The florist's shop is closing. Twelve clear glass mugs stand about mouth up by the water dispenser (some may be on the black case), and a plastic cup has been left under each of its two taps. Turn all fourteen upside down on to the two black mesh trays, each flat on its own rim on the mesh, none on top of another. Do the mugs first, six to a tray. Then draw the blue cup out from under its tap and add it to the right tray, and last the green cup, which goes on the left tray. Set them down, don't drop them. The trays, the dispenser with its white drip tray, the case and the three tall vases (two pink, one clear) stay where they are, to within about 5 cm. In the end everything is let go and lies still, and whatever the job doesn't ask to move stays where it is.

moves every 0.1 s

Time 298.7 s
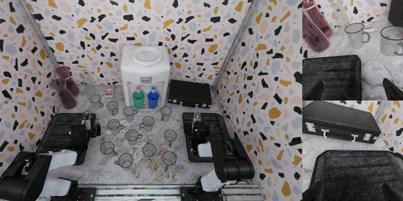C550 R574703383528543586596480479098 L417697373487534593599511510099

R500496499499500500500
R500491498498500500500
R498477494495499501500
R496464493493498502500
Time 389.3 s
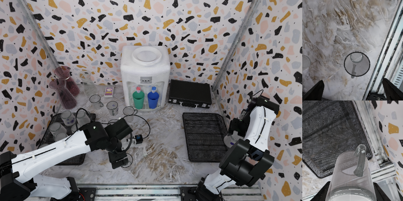C550 R608677342506600498588494454065 L473681319527596510537499407097

R493528491495504507490 L489535487492501510500
R495516495498504505490 L491526490493501508500
R496508496499503504490 L492519491494501507500
R495508493498503505490 L491518490494501507500
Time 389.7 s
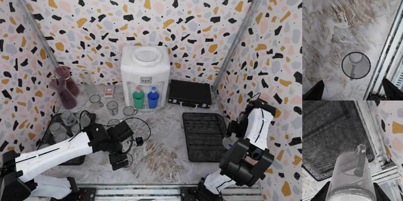C550 R608681343506600498588494453065 L473683318526596510537499407097

R493508491497503505490 L490519490493500508500
R492508490496503506490 L489519489493500508500
R492506492496503505490 L489517490494500507500
R494503495498502504490 L491511492495500505500
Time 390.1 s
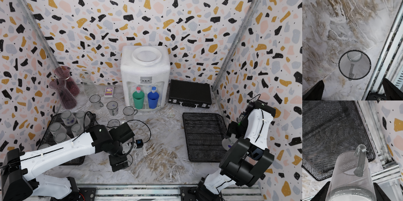C550 R608682341504600497587495452065 L471687317521598506537498407097

R495502496498501503490 L494504494497500503500
R496502496498501502490 L498501497
R498501498 L499500498
R499501499
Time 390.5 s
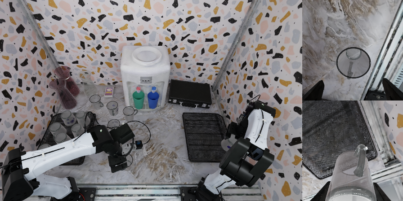C550 R607682340502600496587496451065 L471688316519598505536497407097

hold
hold
hold
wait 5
R502511502501500499490 L506508503501500499500
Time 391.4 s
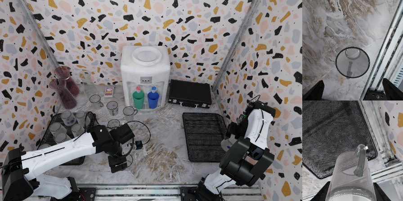C550 R607683340501600495587496451065 L471688316519598504536497407097

R504523504502499499490 L510518505501499498500
R505537505502499498490 L513531505
R507544509504499497490 L514540505501500498500
R508543511505500496490 L513538505
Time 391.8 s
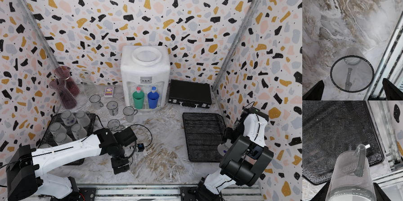C550 R605695339499600492587497451065 L472697316518598503536496407097

R509541511505500496490 L512532505502499497500
R508532511505499497490 L511521505502499497500
R508525510504499497490 L509515503
R506517509504499497490 L505510502
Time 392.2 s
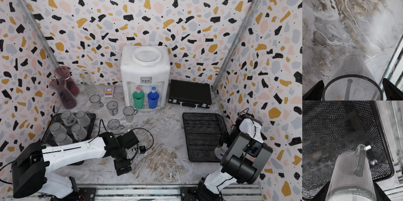C550 R606706339500600493587497451065 L474704317519598504536497407097

R505512507503499498490 L502508500500499500500
R503508504503500498490 L500507500
R503506503 L500506500
R502505502501499499518 L501504500500499500460
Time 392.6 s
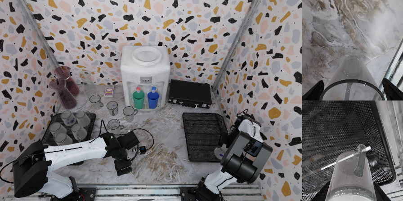C550 R606707340500600494587497451066 L474705317519598503536496407088

R502505502501499499518 L501503500501499499460
R501505502501499499515 L501503500501499499473
R501504502 L500503500500499499480
R501504501 L500503500500499500480
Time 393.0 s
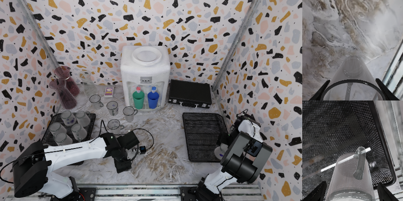C550 R607708340501600495587496451082 L475705317519598504536496407073

R501503501 L500503500500500500480
R500491499 L500495499501500499490
R498478497 L499487499
R496458505506502501517 L498471498500499499490
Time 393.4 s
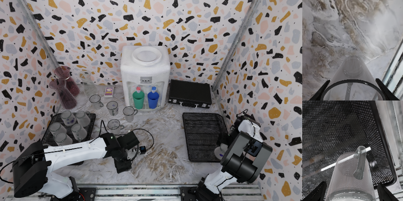C550 R606707340501600494587497451086 L475705317519598504536496407073

R496438514513505501517 L497454497500499498490
R495433542533511504509 L516447502499491486490
R491437563549515508500 L534447507497483473490
R478442567556514516500 L545456512494478464490
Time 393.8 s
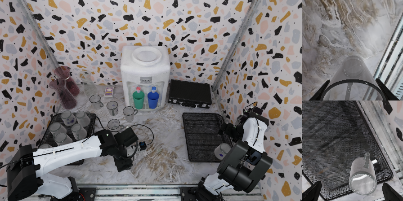C550 R605690352499597524582514444098 L478695317529596503544490411073

R468441567559510520500 L551462517492475459490
R454434556557503526500 L550463522491475457490
R445426548555498528500 L549459524490477455490
R435421536552490530500 L549449529490481452490
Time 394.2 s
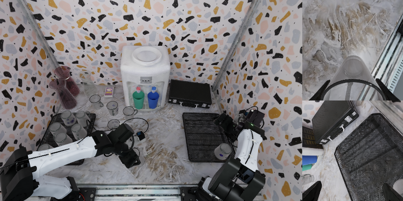C550 R592676366483572568568558456098 L488693321557582505559464428073

R425421526549484531500 L549440533491483450490
R419426511544477530500 L547430536492487448490
R417430500540472528500 L545423536493491447490
R420439486536468524500 L541419538493496448490
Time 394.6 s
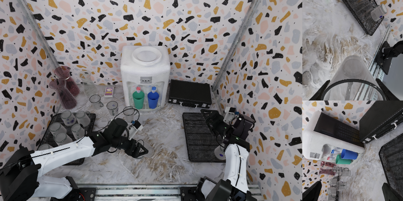C550 R568661368453533582548587493098 L498684330583556509551433446073

R423447476533466520500 L537419538494500449490
R431458466529466515500 L529423536495505452490
R437464459527466511500 L522424532497508454490
R444471455526468507500 L513425526500513458490
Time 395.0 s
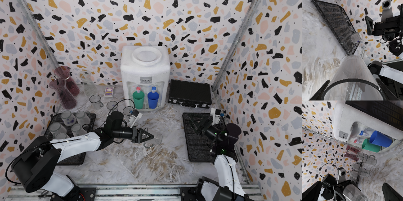C550 R548656360426505567526594522098 L505675343597523507524411461073

R446478453525470504500 L506426521503516460490
R447488468522478502500 L503430521506516467490
R446494483520486500500 L504433523510514472490
R456491494516492500500 L506436523514508479490
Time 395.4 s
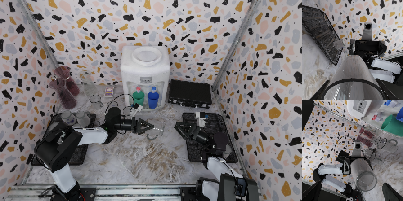C550 R530658350411496545513592536098 L507668351600499497498405470073

R470489502512497500500 L506443521516503485490
R487488505510501500500 L503455513514500490490
R495487505509503500500 L500464510513499492490
R499486505509503500500 L499472508511499493490
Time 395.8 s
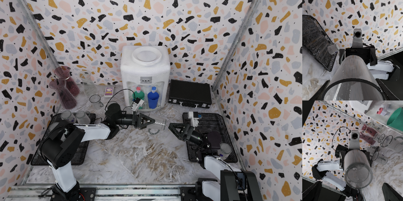C550 R525659350410495543512592538098 L508662354600493495492406466073

R499485503509502500500 L498473508510499494490
R499485502508502500500 L499473508510499494490
R499485501509501500500 L499474509511498494490
R499486501508501499500 L498476508510498494490
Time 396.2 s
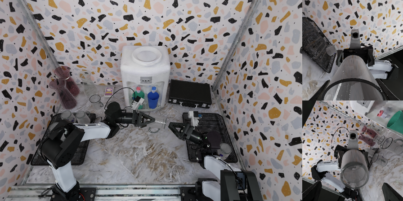C550 R524658351410494543513591540098 L508658354599491494489408462073

R499488500507501499500 L498483505507498496490
R499493499504500500500 L499491502504499498490
R500498500 L500496501
L500497500
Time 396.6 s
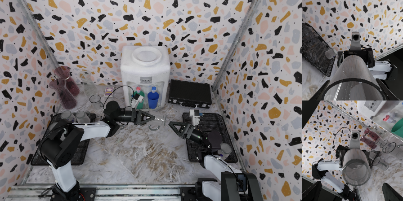C550 R524655350410491543514588546098 L508656355599489494487410459073

R500502501 L500498500
R500502500
R500502500
R500502500
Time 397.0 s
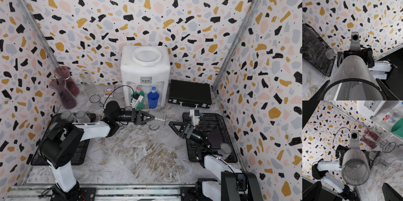C550 R524655350410491543513588545098 L508656355599489494487410458073

hold
hold
hold
hold
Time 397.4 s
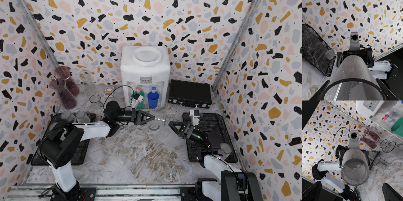C550 R524655351410491543513589545098 L508656355599489494487410458073

R494501508500502500500
R487502515501505500500
R479500520501505500500
R477499522501505499500
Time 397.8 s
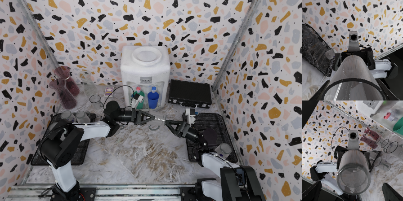C550 R519655353410491543512589544098 L508656355599489494487410458073

R481499518500504499500
R486500513500503499500
R492502507500502499485
R495502504500500499485
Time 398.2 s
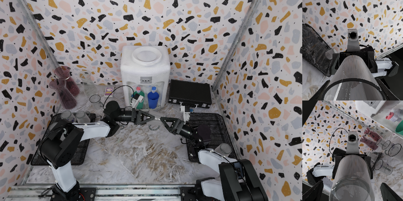C550 R514655356410491543513589544088 L508655355599489494487410458073

R498501503500500499460
R499500502501500499461
R499500501501500499476
R499501501500500499486
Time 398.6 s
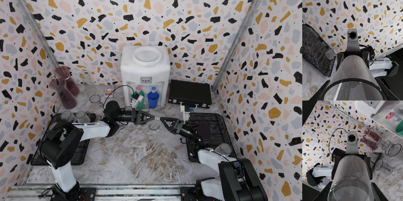C550 R514655356410491543512589544059 L508655355599489494487410458073

R499501501500500499486
R499501501500500499486
L500500500500500500526
L499500499500500500526
R506502494500499499490 L489502498500502500520
